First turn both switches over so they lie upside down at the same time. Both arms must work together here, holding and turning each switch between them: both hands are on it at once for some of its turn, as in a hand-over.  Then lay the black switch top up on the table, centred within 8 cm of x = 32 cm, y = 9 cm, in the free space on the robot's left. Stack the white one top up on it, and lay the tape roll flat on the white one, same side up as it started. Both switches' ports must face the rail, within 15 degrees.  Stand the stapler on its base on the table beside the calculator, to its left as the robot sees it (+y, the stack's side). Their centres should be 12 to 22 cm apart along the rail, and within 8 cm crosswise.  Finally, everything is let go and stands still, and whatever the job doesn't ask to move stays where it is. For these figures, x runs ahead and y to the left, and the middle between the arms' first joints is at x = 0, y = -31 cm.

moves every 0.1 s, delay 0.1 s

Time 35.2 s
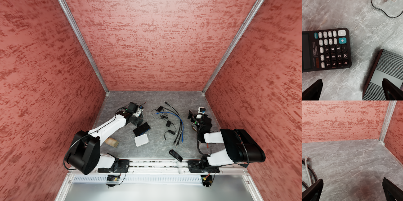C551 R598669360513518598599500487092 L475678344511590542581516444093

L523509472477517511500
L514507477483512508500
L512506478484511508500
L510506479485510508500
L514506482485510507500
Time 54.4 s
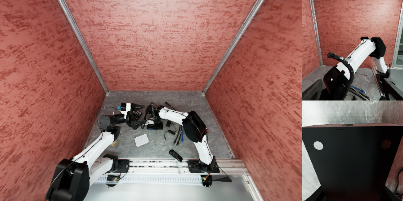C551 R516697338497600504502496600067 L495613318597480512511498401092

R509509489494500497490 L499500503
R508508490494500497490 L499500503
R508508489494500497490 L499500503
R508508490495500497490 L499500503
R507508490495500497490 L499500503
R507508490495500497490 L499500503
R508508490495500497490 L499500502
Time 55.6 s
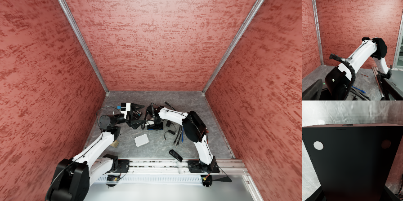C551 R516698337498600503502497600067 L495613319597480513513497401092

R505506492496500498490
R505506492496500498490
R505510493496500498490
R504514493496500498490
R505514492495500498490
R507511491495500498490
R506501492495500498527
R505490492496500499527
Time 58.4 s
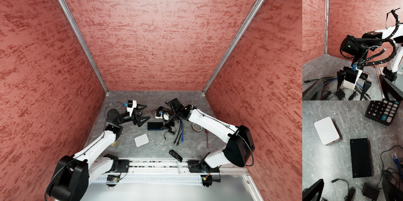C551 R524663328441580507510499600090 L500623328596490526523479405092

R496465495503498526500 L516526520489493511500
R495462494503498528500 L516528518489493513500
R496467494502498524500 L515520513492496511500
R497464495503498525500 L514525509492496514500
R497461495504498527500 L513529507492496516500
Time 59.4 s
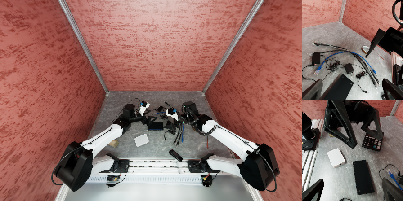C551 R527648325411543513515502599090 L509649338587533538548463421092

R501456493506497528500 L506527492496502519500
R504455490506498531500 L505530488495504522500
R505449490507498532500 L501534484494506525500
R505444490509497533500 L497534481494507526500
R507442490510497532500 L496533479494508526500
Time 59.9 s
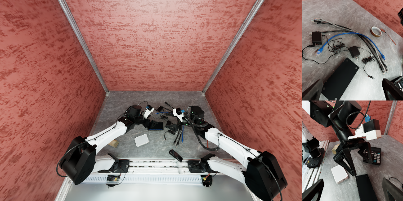C551 R528641323403515517518507598090 L509663334575558533557470424092

R508446489510498529500 L493531477494509526500
R508452489510498525500 L491530476494509526500
R507461490509499519500 L488525475495510526500
R507469492508499515500 L486521474495512526500
R506477495507500510500 L483516474494513526500
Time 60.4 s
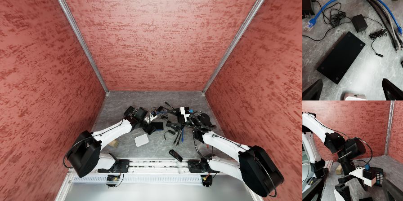C551 R529628321402486516515507599090 L506676327553582522559483421092

R505485497505501506500 L480513474494514526500
R505490499504502504500 L478511472494515525500
R504493500503502503500 L477510470493515525500
R504494500503502503500 L482506476494512518500
R504495500503502502500 L484504478494511517500
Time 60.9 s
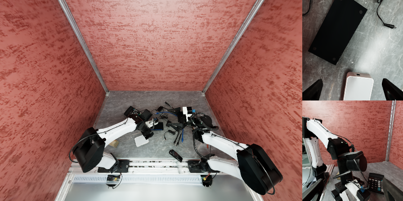C551 R530625320403481514513505599090 L498682319527596511551496414092

R504496501503502502500 L485503480495510515500
R504497501503502502500 L488502480495510514500
R504497501503502502500 L490501483495509511500
R504497501502502502500 L492500485495508510500
R504498502502502501500 L493499487496507509500
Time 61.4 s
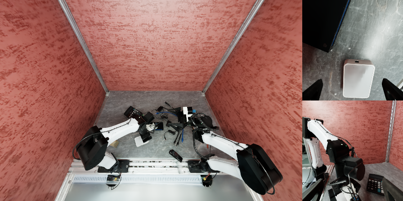C551 R530624319403480513513504599090 L493685314511599506544501410092

R504498502502502501500 L494498486496507508500
R504498502502502501500 L493499486495507508500
R504498502502502501500 L495498488495505506500
R504498502502502501500 L496498489495505506500
R504498502502502501500 L497497488496505506500
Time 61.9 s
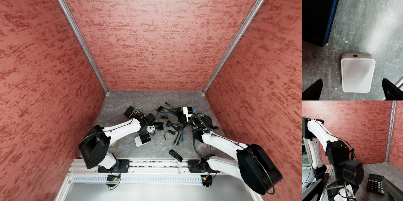C551 R530624319403480514513504599090 L490686312503600504540503408092

R503498501502502501500 L498496489496505504500
R502498500 L499496490496504503500
L499496492496503502500
R501498500 L500496492496503502500
R501498500 L500496492496503502500
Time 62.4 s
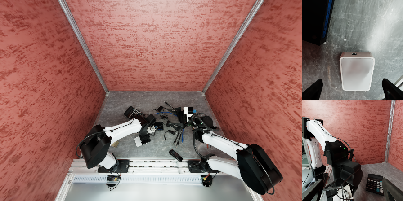C551 R531624320403480514514504599090 L490687311501600504538504408092

R501498500 L500496492496503502500
R501498500 L501496492496503501500
R501498500 L501496493497503501500
R501498500 L501496493497502501500
R501498500 L500497493497502501500
R500498500 L501497494497502501500
R500498500 L501497494497502501500
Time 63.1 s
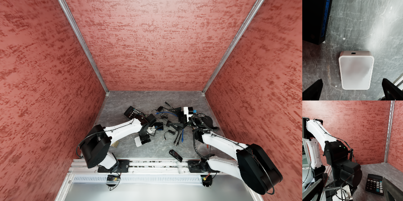C551 R531624320403479515514503599090 L490686311500600503537503407092

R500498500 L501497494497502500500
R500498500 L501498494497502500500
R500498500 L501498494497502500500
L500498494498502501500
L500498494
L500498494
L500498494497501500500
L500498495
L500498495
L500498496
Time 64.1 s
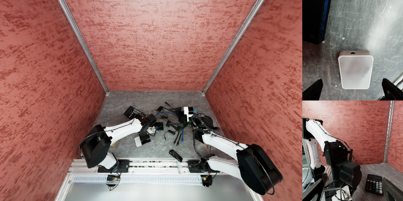C551 R531624320403479515515503599090 L490686310499600503537503407092

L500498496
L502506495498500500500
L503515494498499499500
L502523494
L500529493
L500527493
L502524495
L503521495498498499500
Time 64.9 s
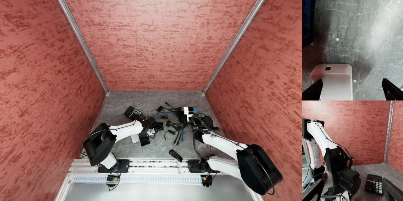C551 R531624320403479515515503599090 L489694309498600502536502407092

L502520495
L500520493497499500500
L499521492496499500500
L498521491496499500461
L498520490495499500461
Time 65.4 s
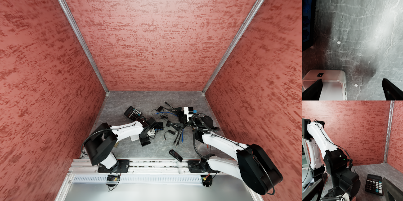C551 R531624320403479515515503599090 L489695311498600506537506407083

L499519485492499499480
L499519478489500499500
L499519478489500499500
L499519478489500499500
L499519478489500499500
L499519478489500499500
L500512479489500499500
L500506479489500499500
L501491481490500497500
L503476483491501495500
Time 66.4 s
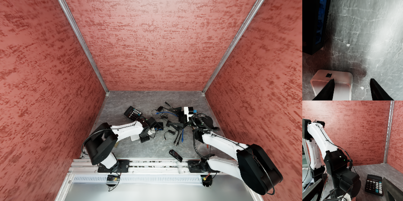C551 R531624320403479515515503599090 L489695313497599510537510408055

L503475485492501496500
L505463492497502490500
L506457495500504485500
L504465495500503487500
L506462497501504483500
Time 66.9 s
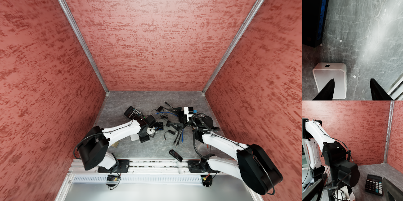C551 R531624320403479515515503599090 L491685310506600505535502406055

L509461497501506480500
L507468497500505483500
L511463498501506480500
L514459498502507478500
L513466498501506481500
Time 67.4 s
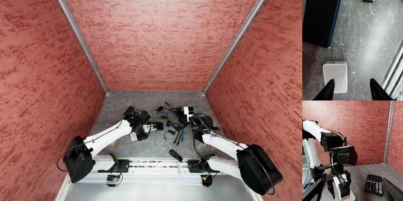C551 R531624320403479515515503599090 L492673310525597506532498405055

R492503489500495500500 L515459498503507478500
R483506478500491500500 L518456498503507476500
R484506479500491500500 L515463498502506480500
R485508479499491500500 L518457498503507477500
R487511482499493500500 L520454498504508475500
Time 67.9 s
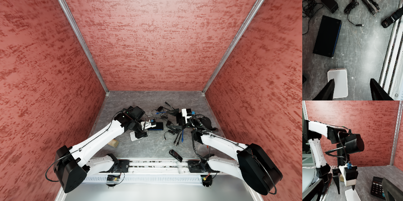C551 R527623315403478508508502600090 L495662310545589508526495404055

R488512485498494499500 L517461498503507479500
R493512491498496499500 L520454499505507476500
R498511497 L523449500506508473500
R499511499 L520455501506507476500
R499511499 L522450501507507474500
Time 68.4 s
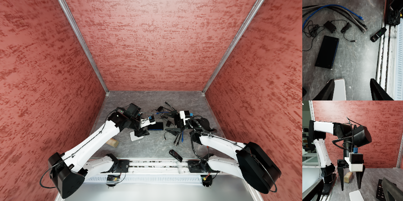C551 R524623311403478502502501600090 L499651310563577506520491403055

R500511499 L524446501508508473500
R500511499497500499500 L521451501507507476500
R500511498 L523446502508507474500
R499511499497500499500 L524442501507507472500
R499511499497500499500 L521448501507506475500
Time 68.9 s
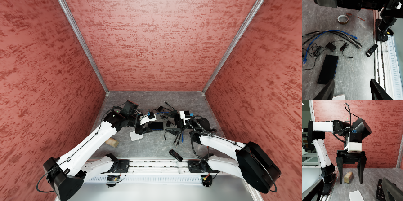C551 R524623311403478502502500600090 L504641310577564505514491401055

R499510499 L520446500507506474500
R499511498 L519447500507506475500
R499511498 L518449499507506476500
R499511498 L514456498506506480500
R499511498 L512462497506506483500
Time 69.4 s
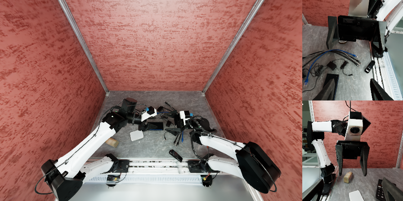C551 R524623311403477502502500600090 L511628312590543504508493401055

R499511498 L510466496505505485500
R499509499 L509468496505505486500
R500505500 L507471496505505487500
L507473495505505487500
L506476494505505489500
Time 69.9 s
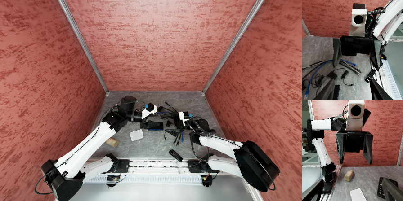C551 R524626311402478502502503600090 L514621313594533504506494400055

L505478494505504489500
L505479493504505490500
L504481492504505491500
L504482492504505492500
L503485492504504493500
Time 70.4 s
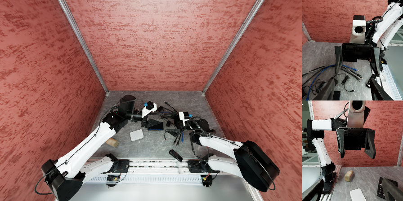C551 R524626311402478502502502600090 L515618314596527504505494400055

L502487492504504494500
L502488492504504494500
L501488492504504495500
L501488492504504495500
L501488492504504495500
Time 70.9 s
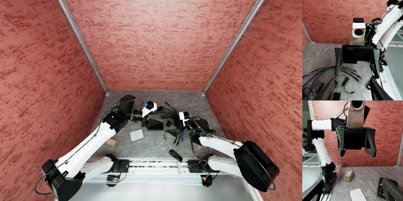C551 R524626311402478502502503600090 L516617314597526504505495400055

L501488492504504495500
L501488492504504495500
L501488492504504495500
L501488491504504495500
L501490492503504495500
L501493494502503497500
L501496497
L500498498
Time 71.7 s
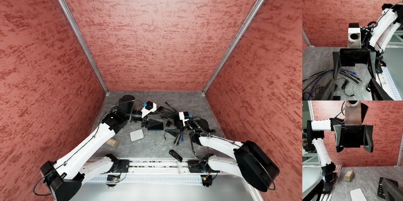C551 R524626311402478502502503600090 L516615312597523502503497400055

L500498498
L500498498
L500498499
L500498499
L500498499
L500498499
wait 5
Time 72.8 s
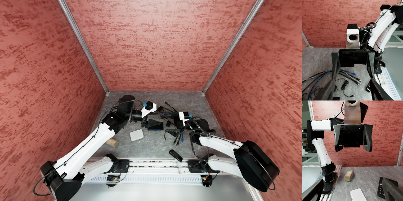C551 R524626311402478502502503600091 L516614312598522501501497400055

hold
hold
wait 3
L498506501499499502538
L496511501499499505538
L489524503498497512520
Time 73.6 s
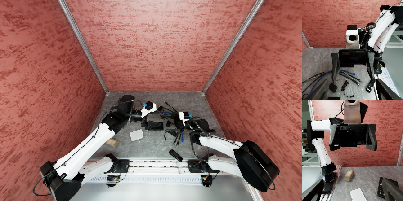C551 R524626311402478502502503600091 L516614311598522500501498400082

L484536504497496518500
L479544506496494523500
L477546508496493526500
L481537508497495522500
L480539507497495523500
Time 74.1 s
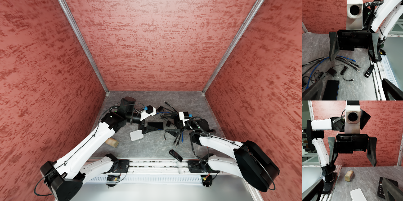C551 R524626311402478502502503600091 L511624311593538502504495400092

L477542507497495524500
L480534507498495520500
L479537507497495522500
L477539507497495524500
L480533507497495520500
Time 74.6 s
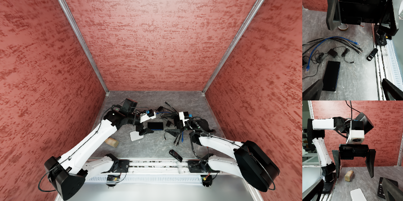C551 R524626311402478502502503600091 L505639313580560504511493401092

L478535506497495522500
L476538506497495523500
L479534504497496521500
L476539504496496523500
L474544503495495525500
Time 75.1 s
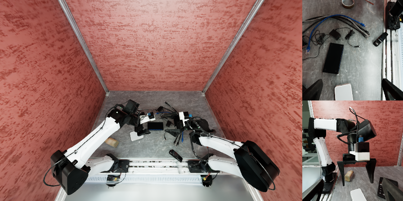C551 R524626311402478502502503600091 L499649316565576508518495402092

L477539500495496522500
L475543499494496524500
L473545499494496525500
L476539499494497522500
L473542498493496524500
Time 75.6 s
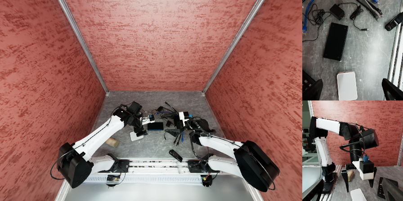C551 R524626311402478502502503600091 L493662318546588508523497403092

L472542498494495525500
L475536496494496523500
L475536496494496522500
L476531498495496521500
L476531497495495520500
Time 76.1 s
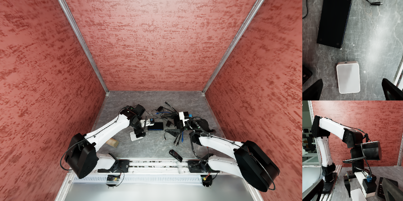C551 R524626311402478502502503600091 L488674318527596506527498404092

L478526497495496518500
L480522497496496516500
L482519497496497514500
L483518496496497513500
L483518494495498513500
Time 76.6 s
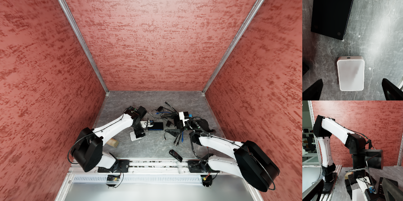C551 R524626311402478502502503600091 L484680320514599505530501405092

L484516494495498513500
L485514493496498511500
L485513493496498511500
L485513493496498511500
L486512493495499511500
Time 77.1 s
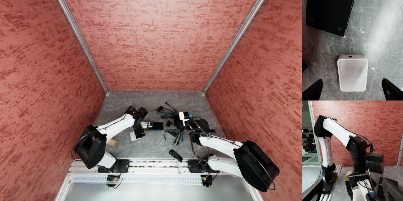C551 R524626311402478502502503600091 L482683320508600505532502405092

L487511492495499510500
L487508492495499509500
L488506492496499508500
L488506492496499507500
L489506492496499507500
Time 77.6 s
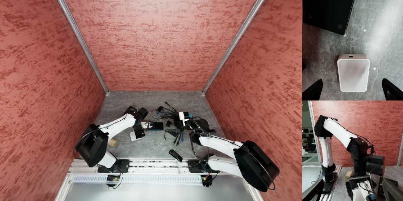C551 R524626311402478502502503600091 L482685320505600504532502405092

L489506492496499507500
L488506492496499507500
L488506491495499507500
L488506491495499508500
L487515492495501509500
L486524494495502510500
L486530493495502510500
L486531492495501509500
L488527493496501508500
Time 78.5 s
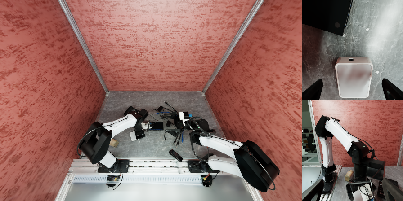C551 R524626311402478502502503600091 L481690320503600503532502405092

L489525494497501507500
L488523493496501507500
L487521491496501508500
L487517491496501508500
L487514491495501508500
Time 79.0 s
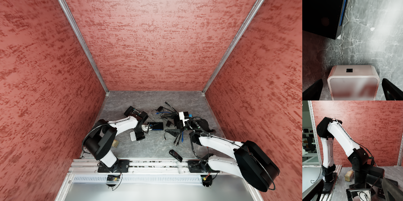C551 R524626311402478502502503600091 L480698320502600502532502405092

L487510491495501508462
L487508490495501508462
L487507490495501507480
L487506491496501508486
L487507491496501508486
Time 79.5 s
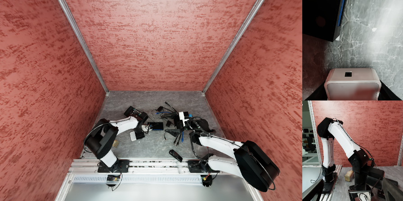C551 R524626311402478502502503600091 L480699320502600502532501405069

L487507491496501508486
L487507491496501508490
L487507490495501508490
L488500491496501507490
L489494492496501506490
L492479493497501504490
L496465496499501502490
L497464497
L501461495499502497490
L503462489497503494490
L501469487496503494490
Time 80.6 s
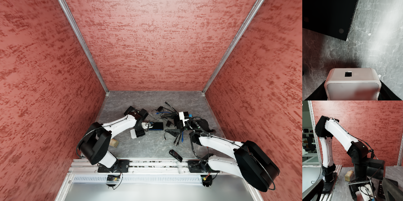C551 R524626311402478502502503600091 L483688321507600506531503405069

L506464488498504490490
L510462488498505486490
L508467489498504488490
L510463491499504486490
L513462490499505484490
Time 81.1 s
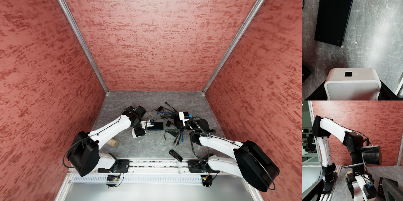C551 R524626311402478502502503600091 L487676319525597507527500404069

L510467491498504486490
L513463491499505484490
L515460491499505482490
L513465492499505485490
L515461492500505483490
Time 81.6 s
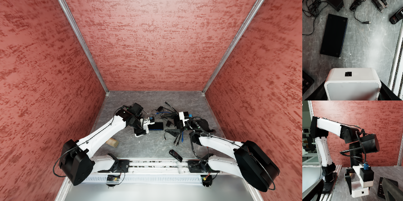C551 R524626311402478502502503600091 L492665317543590507523497403069

L517458492501505481490
L514464492500505483490
L516459494502505481490
L519454496502505479490
L518459497503504482490
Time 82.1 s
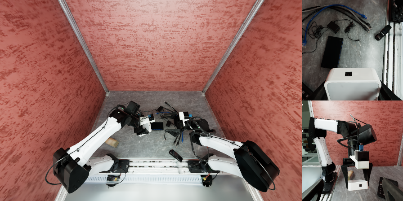C551 R524626311402478502502503600091 L498653315563578506517494402069

L520454497503505479490
L521452497503505477490
L518457498502504480490
L519452498503504479490
L520448498504504477490
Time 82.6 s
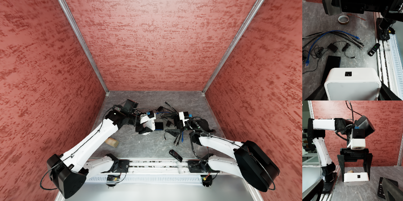C551 R524626311402478502502503600091 L504642313577563504511494401069

L518453498503503480490
L518452497504504479490
L516457497503504481490
L516460497503504482490
L513468496502504485490
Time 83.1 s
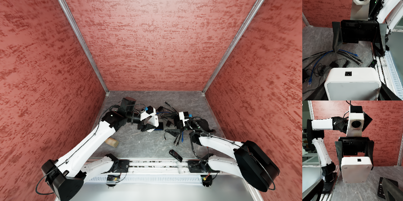C551 R524626311402478502502503600091 L510627313590542505507496400069

L512474496501504488490
L510478496501503489490
L509480497501503491490
L507483497501503492490
L506483497501503492490
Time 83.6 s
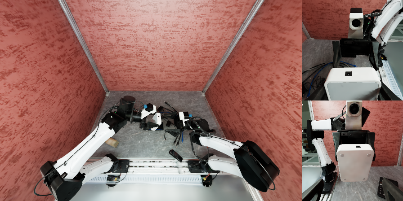C551 R524626311402478502502503600091 L514620313595530503504496400069

L505486497501502494490
L505487497501502494490
L505485497502502494490
L505487497502502495490
L504489497501502496490
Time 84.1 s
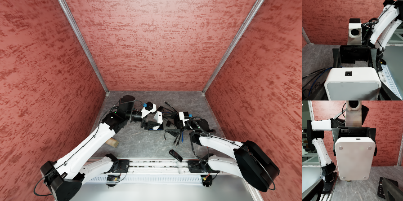C551 R524626311402478502502503600091 L515616312597525502503497400069

L502492498501501497490
L501494498
L501495498
L501495498
L501495499
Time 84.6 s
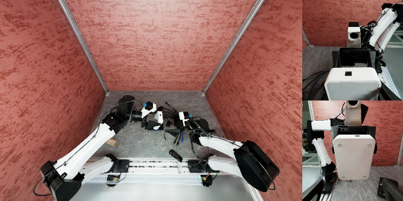C551 R524626311402478502502503600091 L516615312597523501502497400069

L501495499
L501496498
L501496499
L501496498
L501495499
L501495498
L501495498
L501495499
L501496499
L501495498
L501495498
L501496499
L501495498
L501495498
L501496498
L501496499
L501495499
L501495498
L501496498
R493499502501500501500 L501495499
R485499505501501503500 L501495499
R479498506 L501495498
R477491507503503503500 L501495499
R479483507505504503500 L501495499
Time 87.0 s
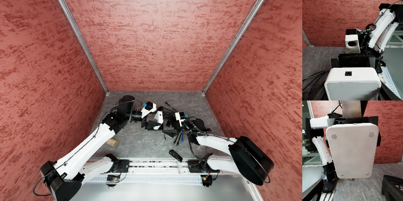C551 R520630311402480501499507600091 L516615312597523502502497400069

R480483506505504503500 L501495498
R482488506503504502500 L501495499
R484491506502503502500 L501495499
R488491506502503502500 L501495498
R491490506502503502500 L501495498
